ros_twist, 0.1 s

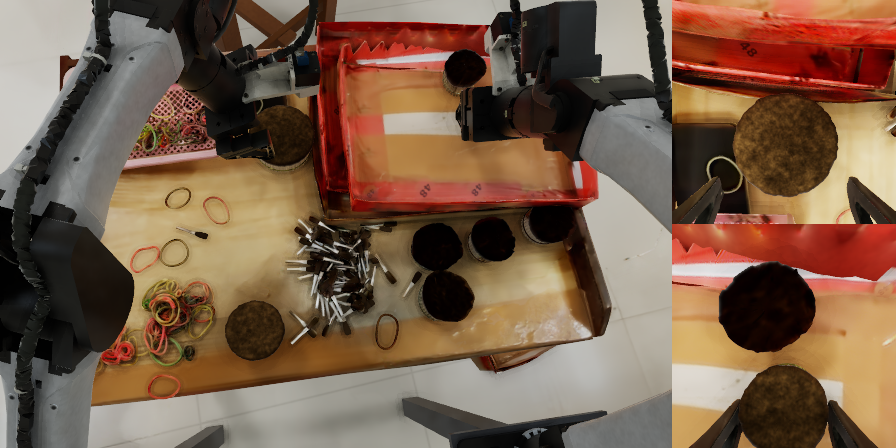R 449 -272 85, 48 0 -88, 0 -100 0, 61. L 467 30 78, -1 -39 -92, -100 -5 3, 91. Camera 151 4 655, 27 -9 -96, -13 -99 6

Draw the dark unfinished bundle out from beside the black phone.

right_twist: {linear: {x: -0.035, y: 0.003, z: 0.122}, angular: {x: 0.00, y: 0.08, z: 0.00}}
right_gripper: {position: 0.062}
left_twist: {linear: {x: 0.003, y: -0.046, z: -0.016}, angular: {x: -0.01, y: -0.03, z: 0.00}}
left_gripper: {position: 0.092}
